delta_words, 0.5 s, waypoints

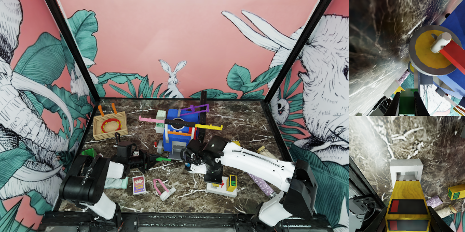R 173 749 285, 20 98 6, 19 -10 98, 51. L -82 834 403, 83 43 36, 9 -74 66, 18. Camera 888, 0 77 63, 100 -1 0

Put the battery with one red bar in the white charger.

R left 1 down 9 away 2 tipaway 1 tipleft 1 close 10 L right 0 tipaway 0 close 13
